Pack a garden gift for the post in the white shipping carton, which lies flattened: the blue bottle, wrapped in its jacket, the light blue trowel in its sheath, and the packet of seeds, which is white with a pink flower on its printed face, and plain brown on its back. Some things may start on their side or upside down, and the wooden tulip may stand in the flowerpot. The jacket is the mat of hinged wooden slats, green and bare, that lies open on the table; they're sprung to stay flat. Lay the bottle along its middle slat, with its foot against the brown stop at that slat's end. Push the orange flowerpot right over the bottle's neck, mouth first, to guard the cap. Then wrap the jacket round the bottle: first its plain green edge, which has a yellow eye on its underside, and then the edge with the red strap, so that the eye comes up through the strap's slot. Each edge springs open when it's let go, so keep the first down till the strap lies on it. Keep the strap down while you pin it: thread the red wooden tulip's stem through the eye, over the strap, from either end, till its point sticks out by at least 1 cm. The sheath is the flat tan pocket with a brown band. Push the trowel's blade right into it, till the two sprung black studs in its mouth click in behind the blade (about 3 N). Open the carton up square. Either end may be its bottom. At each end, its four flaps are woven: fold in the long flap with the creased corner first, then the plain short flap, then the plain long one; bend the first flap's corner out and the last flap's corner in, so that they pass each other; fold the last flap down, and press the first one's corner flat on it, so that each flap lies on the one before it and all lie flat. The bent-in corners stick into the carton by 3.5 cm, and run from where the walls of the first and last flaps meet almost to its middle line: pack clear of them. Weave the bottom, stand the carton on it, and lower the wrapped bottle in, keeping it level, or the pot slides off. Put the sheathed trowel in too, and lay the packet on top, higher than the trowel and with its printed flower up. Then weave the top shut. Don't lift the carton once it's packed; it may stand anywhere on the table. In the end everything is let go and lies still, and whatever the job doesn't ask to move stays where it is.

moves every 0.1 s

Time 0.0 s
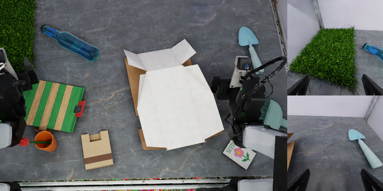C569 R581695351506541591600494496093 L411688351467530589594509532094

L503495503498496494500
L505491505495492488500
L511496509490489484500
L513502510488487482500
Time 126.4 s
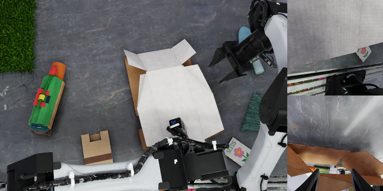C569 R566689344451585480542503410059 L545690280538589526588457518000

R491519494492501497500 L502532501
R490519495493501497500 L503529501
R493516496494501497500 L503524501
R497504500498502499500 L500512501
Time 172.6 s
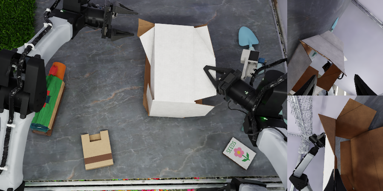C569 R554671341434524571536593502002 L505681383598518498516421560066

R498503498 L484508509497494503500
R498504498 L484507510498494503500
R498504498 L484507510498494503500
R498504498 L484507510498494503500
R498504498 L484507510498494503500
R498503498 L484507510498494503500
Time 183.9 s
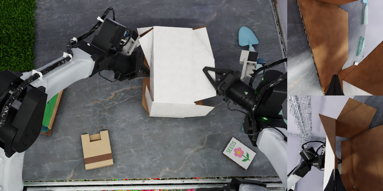C569 R554672341433525570536593500003 L517694346578562500562422492000

L505523498493498506500
L502519496494499504500
L498516497494500503500
L497516497495500503500
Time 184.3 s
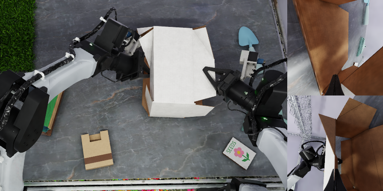C569 R554672341433525570536593500003 L518694346578563500563422493000

L498516497495500503500
L498516497495500503500
L498516497495500503500
L498516497495500503500
L498516497495500503500
L498516497495500503500
L498515497495500502500
L498511497496500502500
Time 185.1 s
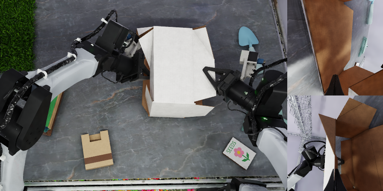C569 R554672341433525570536593500003 L518697345577564498564423495000

L499505499
hold
hold
hold
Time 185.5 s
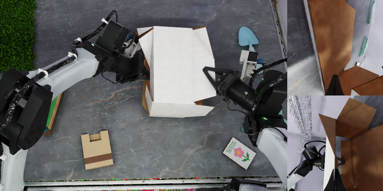C569 R554672341433525570536593500003 L518698345576565497564424496000

L499502499
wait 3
L486498497
L472495495498500499500
L462493498503501498500
L456485506510501496500
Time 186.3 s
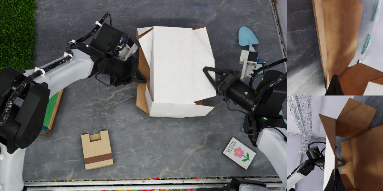C569 R554672341433525570536593500003 L513701343576565494565424498000

L456478515518502494500
L459475520524504492500
L471479518522504493500
L477483525522504494500
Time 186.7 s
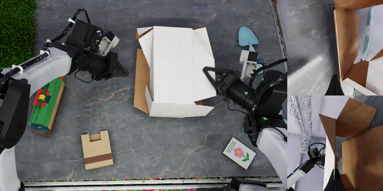C569 R554672341433525570536593500003 L498699349579561503561422488000

L482485531523505494500
L482486535523505494500
L482486542523504494500
L483489547523504495500
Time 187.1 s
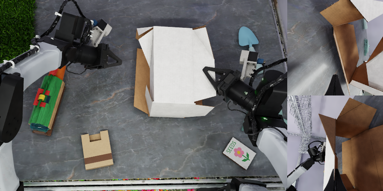C569 R554672341433525570536593500003 L493696359582556512557423471000

L486491542521504495500
L491490542521505495500
L494489544522505495500
L496489543521504495500
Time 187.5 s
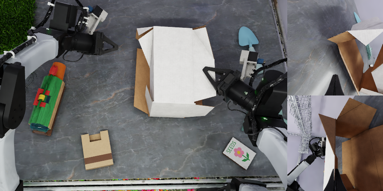C569 R554672341433525570536593500003 L490696370584551517553426459000

L500489543521504495500
L504489544522504495500
L506489541520503495500
L514491538520502496500
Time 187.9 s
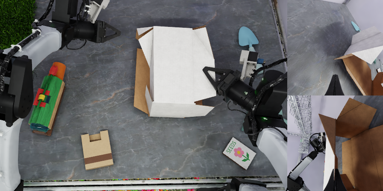C569 R554672341433525570536593500003 L492695385587543523548433443000

L520493535519501496500
L525493535519501497500
L533493531520501496500
L540493526520501496500
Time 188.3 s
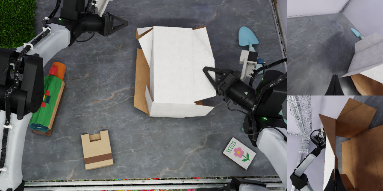C569 R554672341433525570536593500003 L500695394590536527544441432000

L538493523519500496500
L539494522517499496500
L538495522514497496500
L526495518511496497500
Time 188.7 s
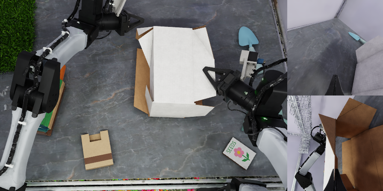C569 R554672341433525570536593500003 L512696398592529528539449424000

L519500513505496499500
L513505510500496501500
L503494501502495500500
L494488488504496499500
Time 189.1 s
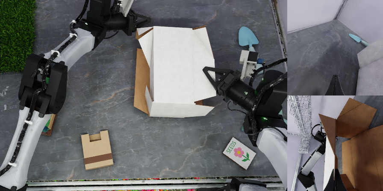C569 R554672341433525570536593500003 L517699398591529529540450423000

L485488477504497498500
L481470477509499496500
L481461479511500495500
L482462479512500495500
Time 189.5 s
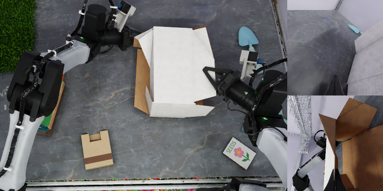C569 R554672341433525570536593500003 L512704387591531527541447425000

L486465479511499496500
L490468478510498497500
L497468476510498497500
L500469476510497497500
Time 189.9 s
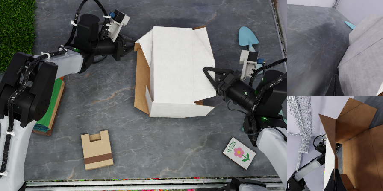C569 R554672341433525570536593500003 L508703378591531529542448425000

L507469476510497496500
L516471472508499496500
L526472471507501496500
R501502501 L534474468505504496500
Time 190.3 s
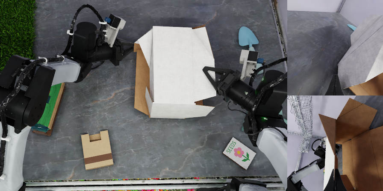C569 R554671341433524570536593502003 L506701376587530539549453426000

R500502501 L540486465501507496500
R499503500 L543498463498508497500
R496503498498498501498 L519483461500510496500
R492502495498495502498 L492467461503511495500
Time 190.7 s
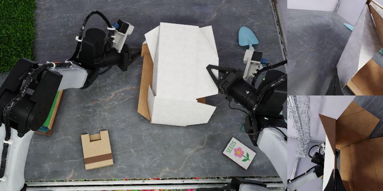C569 R557673343438526574539592499003 L512702369588531536547452426000

R489499493499493503498 L475450463502509496500
R490498494499494503498 L471428472503508496500
R493499496498496503498 L483433483505506496500
R493499496498497504498 L489428488506505496500
